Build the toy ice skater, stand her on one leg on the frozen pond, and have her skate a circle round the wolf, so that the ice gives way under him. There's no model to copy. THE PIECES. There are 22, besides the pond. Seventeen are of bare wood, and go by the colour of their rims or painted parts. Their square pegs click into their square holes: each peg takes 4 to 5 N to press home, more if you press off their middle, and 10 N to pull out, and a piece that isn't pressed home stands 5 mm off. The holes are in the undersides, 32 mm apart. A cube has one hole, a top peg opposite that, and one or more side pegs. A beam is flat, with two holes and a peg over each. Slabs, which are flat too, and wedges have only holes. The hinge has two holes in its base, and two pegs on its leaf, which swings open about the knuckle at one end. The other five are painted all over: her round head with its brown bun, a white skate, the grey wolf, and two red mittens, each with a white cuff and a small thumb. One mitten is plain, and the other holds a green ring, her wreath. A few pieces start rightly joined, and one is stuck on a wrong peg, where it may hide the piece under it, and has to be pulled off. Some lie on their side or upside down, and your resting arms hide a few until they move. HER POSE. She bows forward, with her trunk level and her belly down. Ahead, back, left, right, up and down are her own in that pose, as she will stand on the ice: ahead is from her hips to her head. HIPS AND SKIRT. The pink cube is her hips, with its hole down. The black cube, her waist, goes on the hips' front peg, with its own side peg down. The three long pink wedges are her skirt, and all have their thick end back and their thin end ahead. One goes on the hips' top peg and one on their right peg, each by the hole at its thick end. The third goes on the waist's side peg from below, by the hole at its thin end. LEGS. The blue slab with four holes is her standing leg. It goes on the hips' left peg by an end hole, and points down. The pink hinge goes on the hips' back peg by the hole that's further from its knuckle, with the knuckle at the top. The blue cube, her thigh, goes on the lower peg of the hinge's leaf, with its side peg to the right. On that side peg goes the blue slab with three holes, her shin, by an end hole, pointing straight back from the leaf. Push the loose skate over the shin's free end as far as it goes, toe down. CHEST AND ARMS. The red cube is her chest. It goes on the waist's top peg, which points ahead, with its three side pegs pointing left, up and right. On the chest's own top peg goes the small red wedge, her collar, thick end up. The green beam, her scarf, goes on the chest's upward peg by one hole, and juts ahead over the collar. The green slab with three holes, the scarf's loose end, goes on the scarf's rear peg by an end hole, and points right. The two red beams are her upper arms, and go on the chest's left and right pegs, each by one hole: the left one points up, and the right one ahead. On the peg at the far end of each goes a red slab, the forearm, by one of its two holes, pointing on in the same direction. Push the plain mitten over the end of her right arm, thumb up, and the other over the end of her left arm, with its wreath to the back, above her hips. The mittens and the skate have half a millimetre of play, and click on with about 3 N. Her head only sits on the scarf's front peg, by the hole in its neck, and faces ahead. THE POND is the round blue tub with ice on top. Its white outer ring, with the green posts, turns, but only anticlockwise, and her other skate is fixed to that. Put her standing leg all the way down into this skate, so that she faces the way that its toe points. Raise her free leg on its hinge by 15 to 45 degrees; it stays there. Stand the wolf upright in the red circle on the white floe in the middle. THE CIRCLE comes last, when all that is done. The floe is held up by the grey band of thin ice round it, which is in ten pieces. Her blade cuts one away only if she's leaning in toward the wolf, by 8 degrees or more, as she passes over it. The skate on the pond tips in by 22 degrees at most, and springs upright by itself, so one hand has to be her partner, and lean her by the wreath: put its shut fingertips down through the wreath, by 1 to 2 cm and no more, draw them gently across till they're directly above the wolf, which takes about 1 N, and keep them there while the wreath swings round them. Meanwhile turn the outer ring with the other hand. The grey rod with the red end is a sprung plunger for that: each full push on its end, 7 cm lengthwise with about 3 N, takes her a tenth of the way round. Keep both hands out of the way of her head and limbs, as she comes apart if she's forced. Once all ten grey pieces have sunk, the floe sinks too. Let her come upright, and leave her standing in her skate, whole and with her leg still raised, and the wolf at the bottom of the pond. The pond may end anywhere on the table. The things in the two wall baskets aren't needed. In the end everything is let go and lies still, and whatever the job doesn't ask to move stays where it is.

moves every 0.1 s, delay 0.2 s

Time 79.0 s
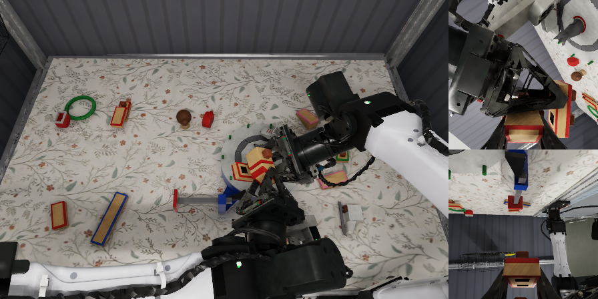C560 R519628309417554484518499402031 L524616305509523597442581487031

L499496499
L499497500
hold
hold
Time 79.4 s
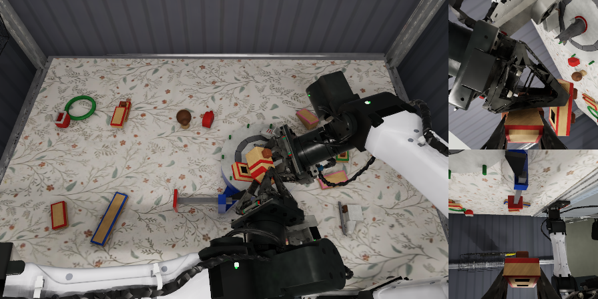C560 R519628309417554484518499402031 L524615305510522597443581487031

hold
L498500500
L497501500
L497502500
L497502499
L497502499
L496502499
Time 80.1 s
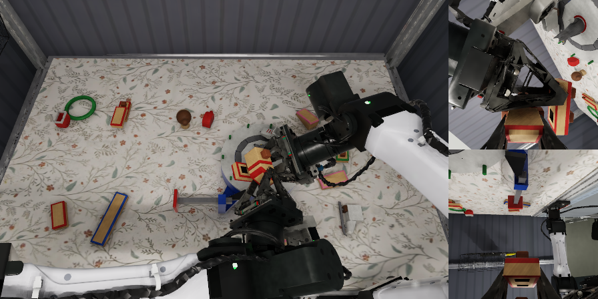C560 R519628309417554484518499402031 L523616305510522597443581487031

L496502499
L496502500
L498501500
hold
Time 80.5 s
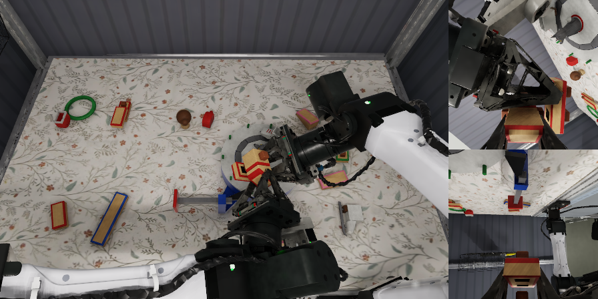C560 R519628309417554484518499402031 L522617304510523597443581487031

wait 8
L498501500
L497503499500500499490
L497504499
L497503499
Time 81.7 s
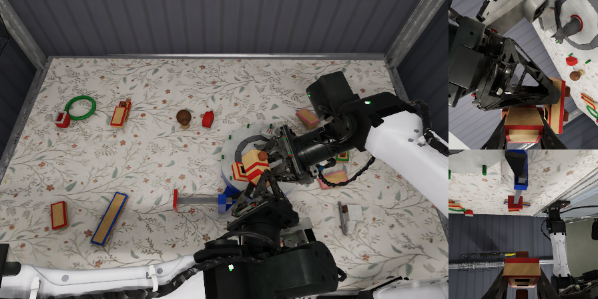C560 R519628309417554484518499402031 L522618304510522597443581487031

L498501499
hold
hold
hold
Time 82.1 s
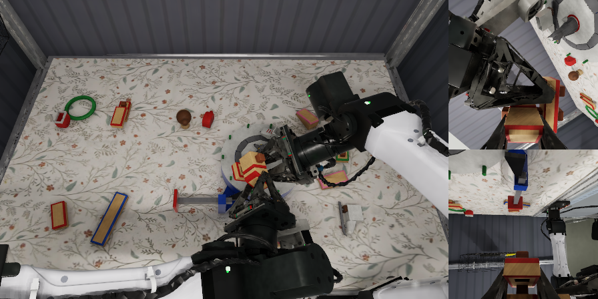C560 R519628309417554484518499402031 L521619304510522597443581487031

hold
hold
hold
hold
hold
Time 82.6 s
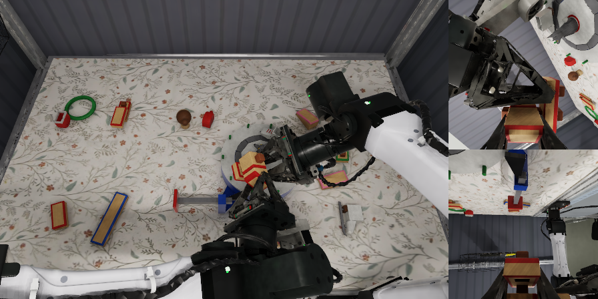C560 R519628309417554484518499402031 L521618304510522597444582487031

hold
R498497499500499502490 L499505500499500501490
R497493497500498503490 L497510501498501502490
R497488497501499505490 L495516501497501506490
R496483498501499507490 L493523501496501510490
R496479499502499509490 L492527501495501513490
R496475500503499511490 L490534501494501516490
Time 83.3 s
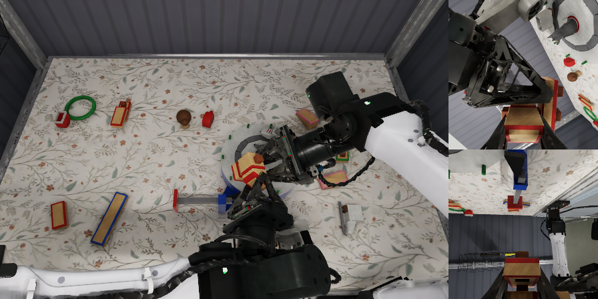C560 R519628309417554484518499402030 L520619304511522597445582487031

R495475500503498510490 L490534500494501516490
R495475500503498510490 L490534500494501516490
R496475500503499510490 L489535500494501516490
R496475500503499510490 L489536500494501516490
R496475500503499510490 L489536500494501517490
R495475500503499510490 L489535500495501516490
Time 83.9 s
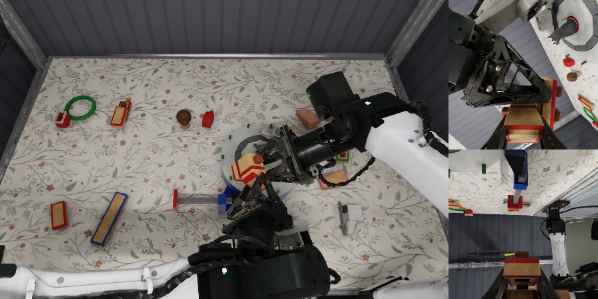C560 R519628309417554484518499402031 L520619303511523597445583487031

R496480499502499508490 L491529501496501513490
R497484499501499507490 L494524501497501511490
R497487499501499506490 L496520501497501510490
R498490499500499505490 L497517501497501508490
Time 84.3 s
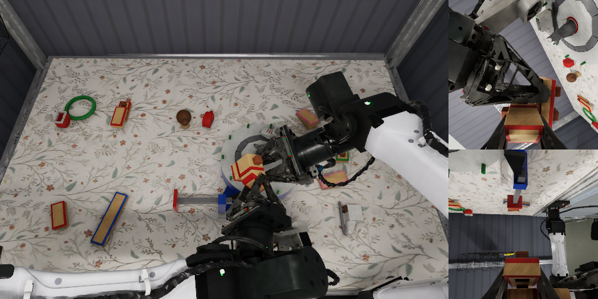C560 R519628309417554484518499402031 L520619303512522597446583487031

R498490499500499505490 L497517501497501508490
R498492498500499504490 L498514501498501507490
R498494498500499503490 L499511501498501506490
R498496498499499502490 L500509501499501504490
R499498498 L501506501499501503490
R499499498499499501490 L501505501
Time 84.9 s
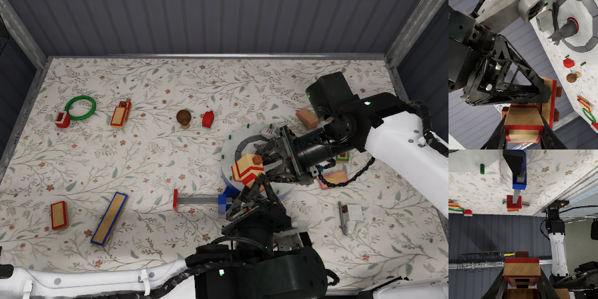C560 R519628309417554484518499402031 L520619303512522597447584487031

R499499498 L501505501499500503490
R499499498 L501505501499500503490
R499499498 L501505502499500503490
R499499498 L501505502499500503490
R499499498 L501505502499500503490
R499499498 L501505501499500503490
R499499498 L501505501499500503490
R499499499 L501505501
R499499499 L501505502
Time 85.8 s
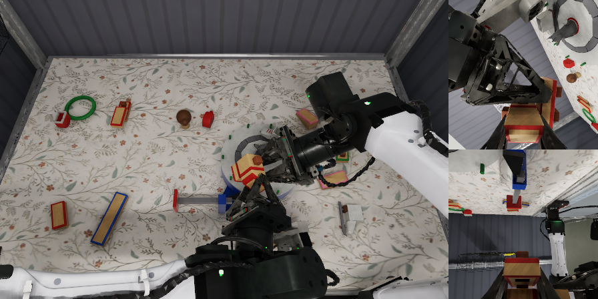C560 R519628308417554484519499402031 L520619303512522597447584487031

R498499499 L501505502
R498499500 L501505502
R499498500 L501505502
R499498500 L501505502
R499498500 L501505502
R498498500 L501505502
R498498500 L501505502
R498498500 L500505502
R499498500 L500505502
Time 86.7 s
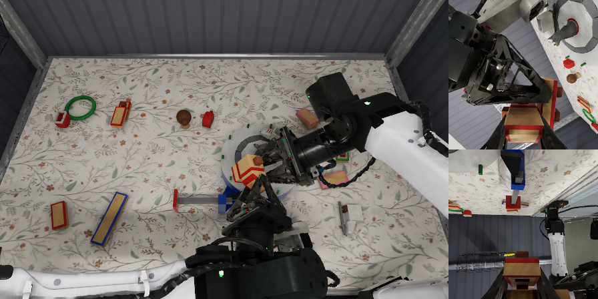C560 R519628308418554483519498402031 L520619303512522597447584488031

R499499501 L500505502
L500505502
R499499500 L500505502
R498499500 L500505502
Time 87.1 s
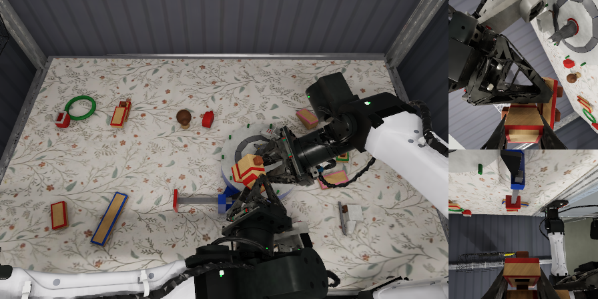C560 R519628308417554483519498402031 L520619303512522597446584487031

L500505502
L500505502
L500505502
L500505502
R499498501 L500504501
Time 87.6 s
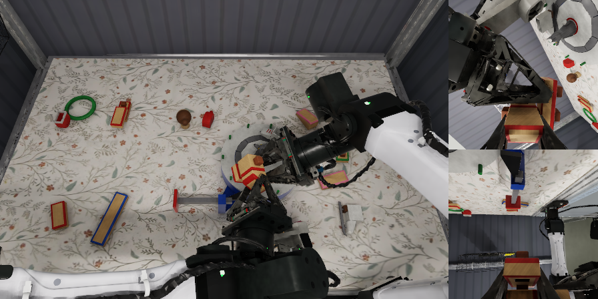C560 R519628308418554483519498402031 L520619303512523597446583487031

R499497500 L500503501
R499497500 L500502500
R499497499 L501502500
R499490501501500504490 L498509500498500506490
R498485501502500506490 L496514499497500511490
R497481501503500508490 L494518499496500513490
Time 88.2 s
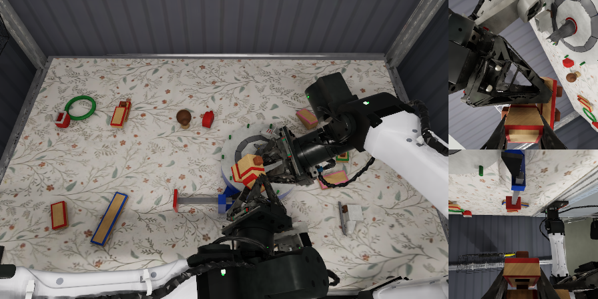C560 R519628308418554483519498402031 L520619303511523597445582487031

R496480501503500508490 L493519499496501512490
R496478501503500509490 L492521499496501512490
R496476501503499510490 L491524498495501513490
R496473501504499511490 L490527498495501514490
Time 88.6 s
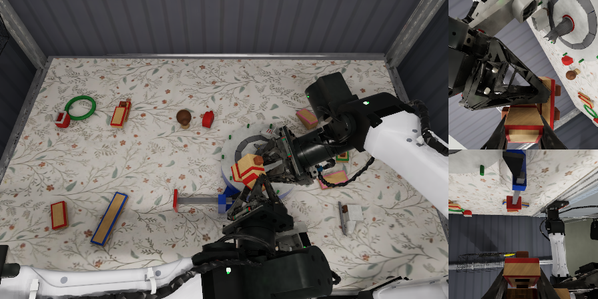C560 R519628309418554483519498402031 L520620303510524597442580486031

R496471501504499511490 L489529498494501515490
R496469501504500512490 L488532498494502516490
R496469502504500512490 L488533498494502517490
R496469501504500512490 L488533498494502517490
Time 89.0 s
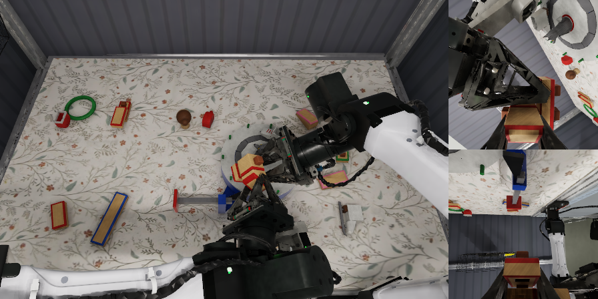C560 R519628309417554483519499402031 L520620303509524597441580486031

R496469501504499512490 L488533498494502516490
R496469501504499512490 L488533498494502516490
R496469501504499512490 L488532498494502516490
R496469501504500512490 L488533498494502516490
R496469501504500512490 L488532498494502516490
R496469501504500512490 L488533498494502516490
R496469501504500512490 L488533498494502516490
R496469501504500512490 L488533498494502516490
R496470501503499512490 L488532498494502516490
R496470500503499512490 L488532498494502516490
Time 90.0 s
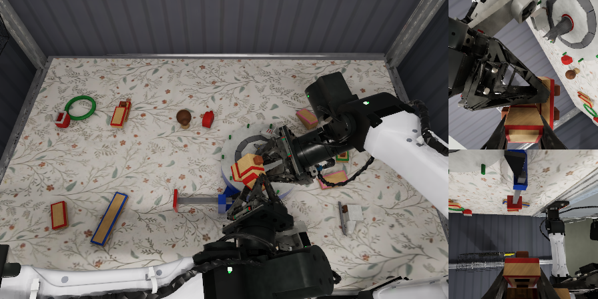C560 R519628309417554484519499402031 L520620304509524597441580485031

R496470500503499512490 L488532497494502516490
R498473502503500510490 L485529498495501516490
R500477504503501508490 L482526499496500516490
R500477504503501508490 L482526499496500515490
R500476504503501508490 L482526499496500515490
R500476504503501508490 L482527499496500514490
R499477504504501508490 L481527499496500514490
R499477503504501508490 L481528499496500514490
R500477503504501508490 L481528499496501514490
R500477503503501508490 L481528498496501514490
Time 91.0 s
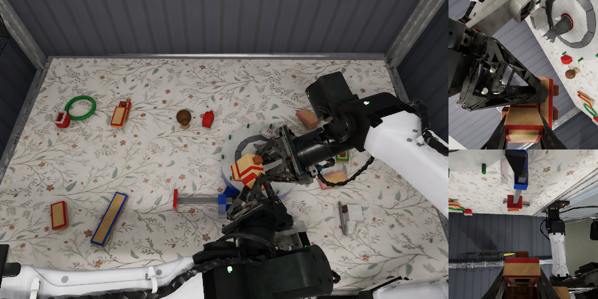C560 R519628309417554484519500402031 L520620304509524597441579485031

R500477503503501508490 L481528498495501514490
R500482501502501506490 L486522498496501512490
R500486500501500504490 L490517498497501509490
R500488499500500504490 L492513498498501507490
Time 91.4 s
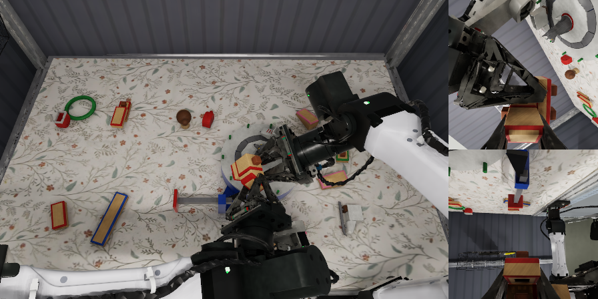C560 R519628309417553484519500402031 L519620304509524597442580486031

R499491499500500503490 L495510498499501505490
R499491499 L495510498499501505490
R500492498499500502490 L496507497499501504490
R500494497 L497505497499501503490
R500496497499500501490 L499502497500501501490
R500498496498500500490 L500500497500501500490
R500500496 L501497497501501499490
R500499496 L501498497
R500499496 L501498497
R500499496 L501498497
R500499496 L501498497
R500499496 L501498497
R500499496 L501498497
R500500496 L501498497
R500500497 L501498497
R500500497 L501499498
R500501498
R500501498
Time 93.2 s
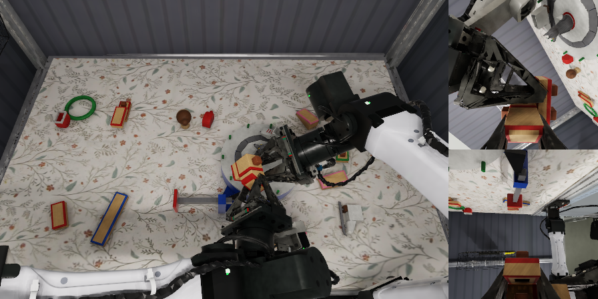C560 R519627309417553484519499402031 L519620303509523597442580486031

hold
R500501498
hold
hold
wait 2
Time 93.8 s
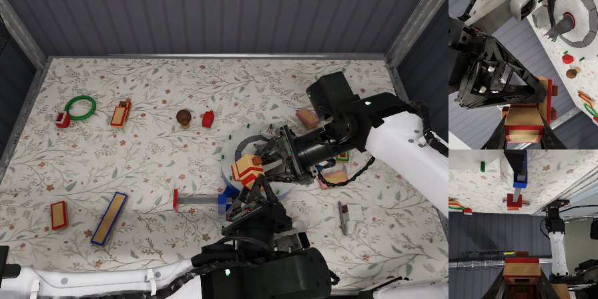C560 R519627309417553484519499402031 L519620303509522597442581487031

hold
hold
hold
hold
R503508503501500496490 L498491500501499497490
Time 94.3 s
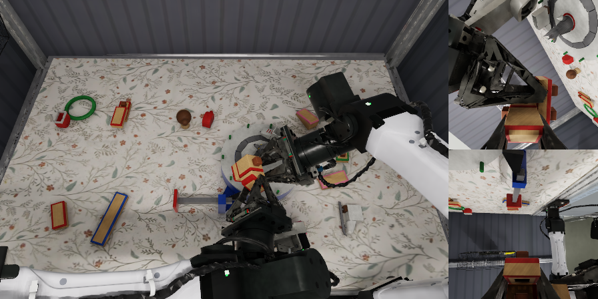C560 R519627308417553484518499402031 L520620303509523597443581487031

R506515506502501493490 L496483500503498495490
R506515506502501493517 L496484500503498495490
R505515506502501493517 L496484501503498495490
R505515505502501493515 L497485501504497496490
R505515505502501493500 L497486501504497496490
R505515505502501493500 L497486501504497496490
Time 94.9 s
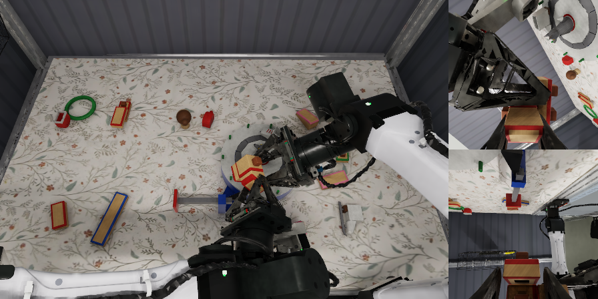C560 R519627308417553484518498402046 L519619303510523597443581487031

R505514506502500493500 L497487501504497497490
R513510508502500493500 L496487501503497497490
R520505511503500493500 L496487501503497497490
R527500514504500493500 L487486504503497497490
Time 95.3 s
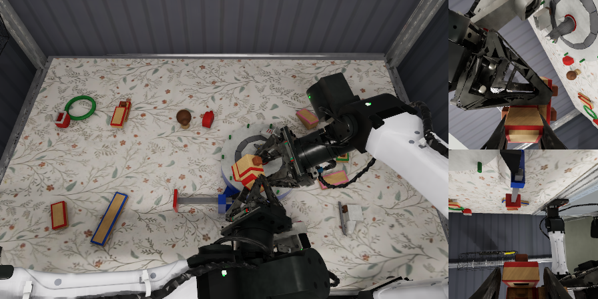C560 R519628308417553483518497402046 L520619303510523597444582487031

R529496514504499494500 L478485506502497497490
R527499509502498493540 L465484510502497498490
R526503504501497492540 L458482512501497497490
R521507501500496492525 L464484510501498497490
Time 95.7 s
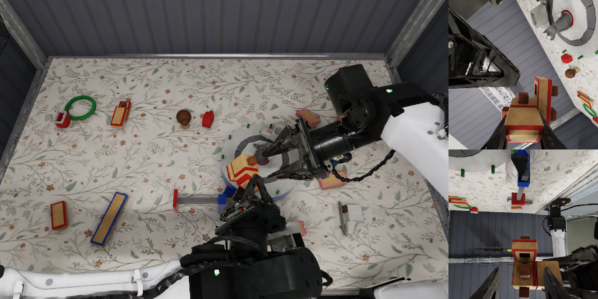C560 R527622311416553487515500401064 L514619304510524597443581486031

R518517495501495488505 L465487508501499497490
R516528490501493484500 L465492507
R515534487502493481500 L463495507
R517542484503493476500 L462495507502500498490
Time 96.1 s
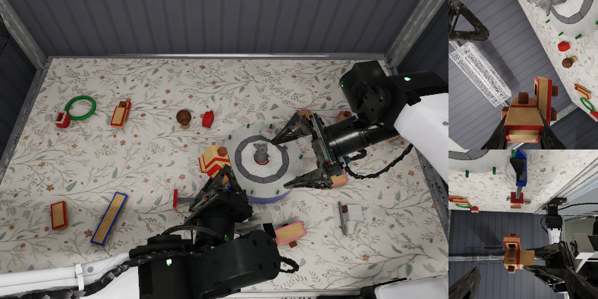C560 R531621310417555486517499401089 L501618307509525596443581484031

R518546480505492474500 L463495506502500498490
R518545482506492474500 L464497505
R521547485508493472500 L465500503503500498490
R524549488510494470500 L465503502503501498490
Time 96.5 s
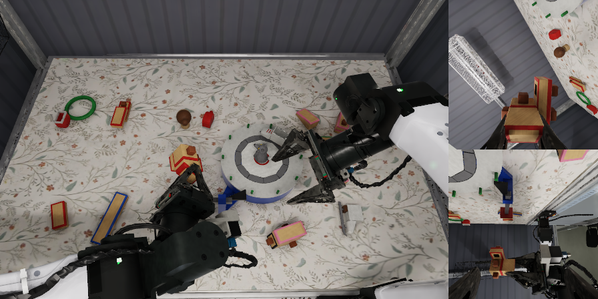C560 R532629302427565480522496403089 L487620308509526596442580483031

R523544492509495473500 L473502502503501498490
R526544494511495472500 L480498502504501498490
R528543497511496472500 L487496502504500497490
R527541498511496473500 L490496502503500498490
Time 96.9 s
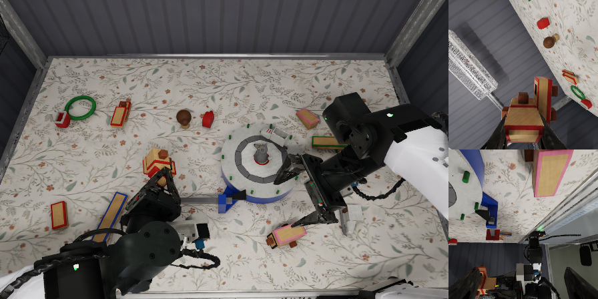C560 R535638295440577480527496404089 L475624309510526596441579484031

R527536502511497475500 L494493502503499497490
R526532505511498477500 L499490502503499497490
R526529506511498478500 L501490502503499497490
R524526506510498480500 L501490503503498497490
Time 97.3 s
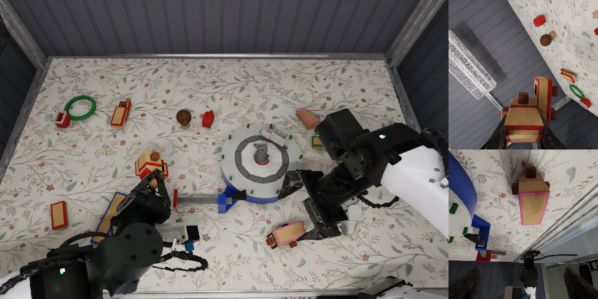C560 R539646291453586483529497404089 L473625308511526596440579485031

R522522507509498482500 L501490503503498497490
R519519509508498484500 L501490503503498496490
R519518509508498485500 L501490503503498496490
R519518508508498485500 L500490503503498496490
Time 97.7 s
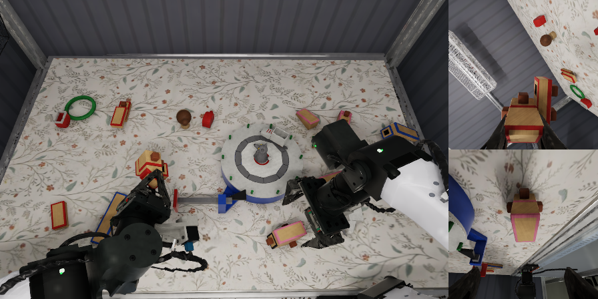C560 R542650290460591486530499405089 L473625308511526596440579485031

R520518507508498484500 L500490503503498497490
R520518507508498484500 L500490503503498497490
R518516509507499485500 L500490503503498497490
R517513509506499487500 L500490503503498496490
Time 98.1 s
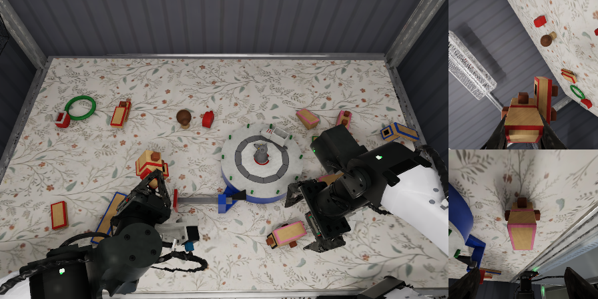C560 R543652289464593488531500405089 L473625308511526596440579485031

R515511510505499488500 L500490503503498496490
R515511509505498488500 L500491502503498497490
R514511510505498489500 L500492502503498497490
R514511510505498489500 L499493502502498498490
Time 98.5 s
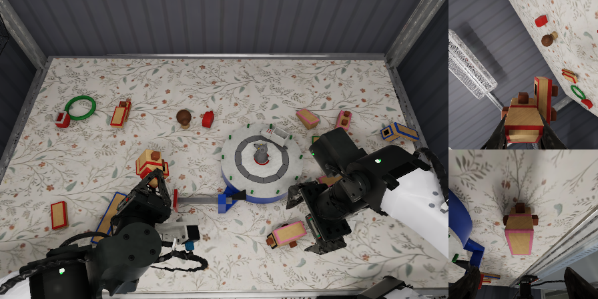C560 R544653289466593489531500405089 L473625308511526596441579486031

R514510509505498489500 L499493502502498498490
R514510509505499489500 L499493502502498498490
R514510509504499489500 L499493502502498498490
R514511509505498489500 L499493502502498498490
R514511509505498489500 L499493502502498498490
R514510509505498489500 L499493502502498498490
R514510509504498489500 L499493502502498498490
R514510509504498489500 L499494501502498498490
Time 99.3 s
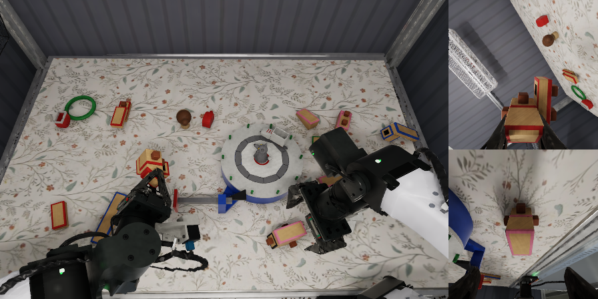C560 R544653289466594490530500405089 L473625309512525596441580486031

R514510509505498489500 L499495501
R514510510505498489500 L499496501
R514510510505499489500 L499497501
R514510509505499489500 L499497501
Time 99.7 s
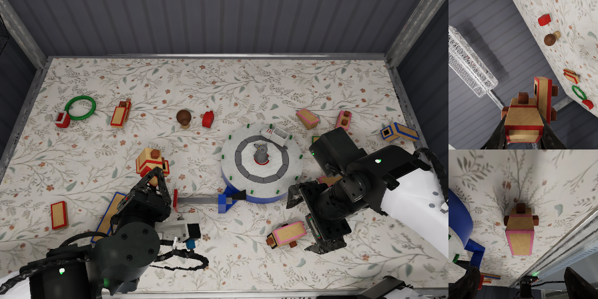C560 R544653289466594490530500405089 L473624309511524596443581487031

R514510509505498489500 L499498500
R514510509505498489500 L499498500
R514510509505498489500 L499498500
R514511509505498489500 L499498500
R513511509505498489500 L499498500
R514511509505498489500 L499498500
R514511509504498489500 L499498500
R514511509504498489500
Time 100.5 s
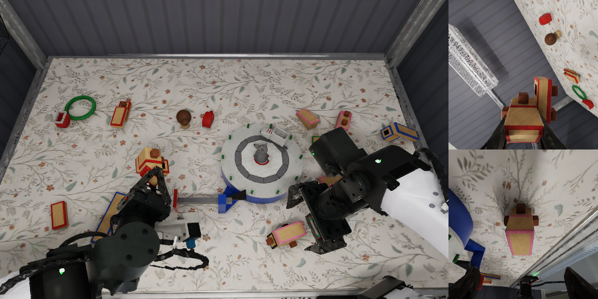C560 R544653289466594490530500405089 L473623309511523597443581487031

R514510509504498489500
R514510509504499489500
R514510509505499489500
R514510510505498489500
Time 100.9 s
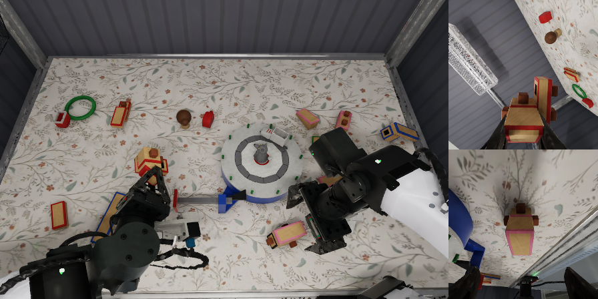C560 R544653289466594490530500405089 L473623309510523597443581487031

R514510510505498489500
R514511509505498489500
R514510510505498489500
R514510509505498489500
R514510509504498489500
R514510509505499489500
R513510510505498489500
R513510510505498489500
R514510510505498489500
R514510509505498489500
R514510509505498489500
R514510509505498489500
R514510510505498489500
R514510509505498489500
R513510509504499490500
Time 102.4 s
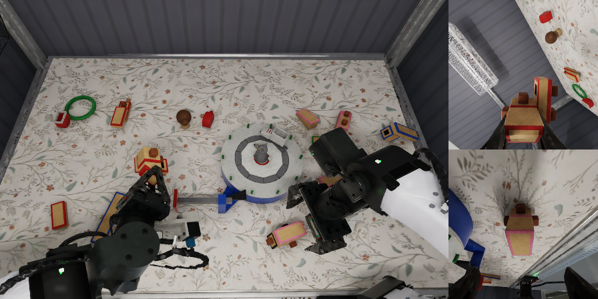C560 R544653289467594490530501405089 L473623309510523597443581487031

R512510508503499490500
R512509507503499491500
R512509507503499491500
R512509507503499491500
R512509507503499491500
R512509507503499491500
R511509506503499491500
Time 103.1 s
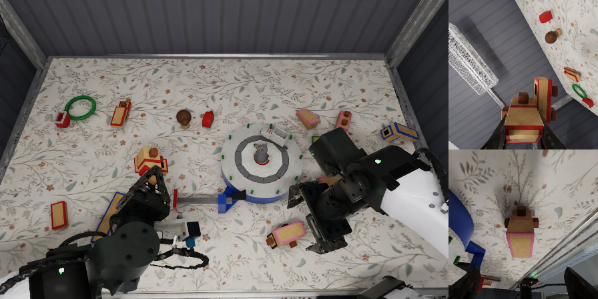C560 R545653289468594491530501405089 L473623309510523597443581486031

R509507505502499493500
R506505503502498495500
R504503503502498496500
R504503502501499497500
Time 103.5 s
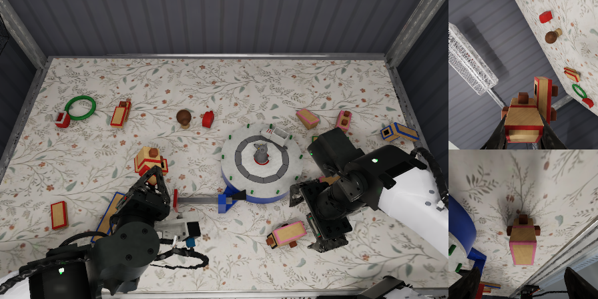C560 R546654291473596492530501405089 L473623309510523597443581486031

R504502502501499497500
R504502502501499497500
R504502502501499497500
R504502502501499497500
R504502502501499497500
R504502502501499497500
R503502502
R502501501
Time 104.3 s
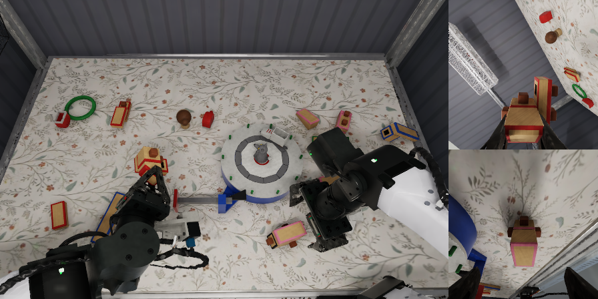C560 R547655291474596492531501405089 L473623309510523597443581486031

hold
hold
hold
R497513499
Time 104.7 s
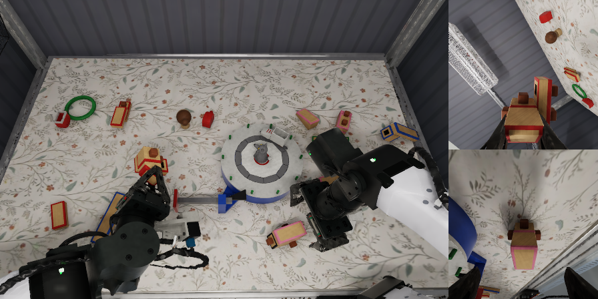C560 R547655291475597493531501405089 L473623309510523597443581486031

R494525497
R494524497
R493521501
R491517505502502501500
R492519504502502501500
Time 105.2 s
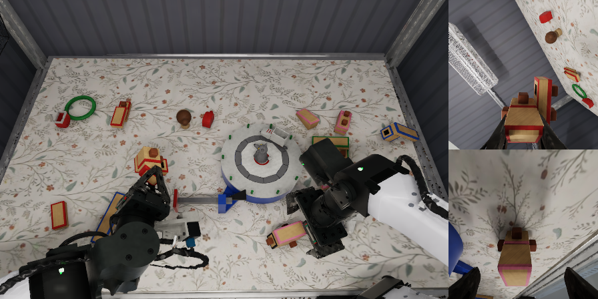C560 R546662289477597490534499406089 L473623309510523597443581486031

R493519502
R494516503501503501500
R495509504501503501500
R495508504501503501500
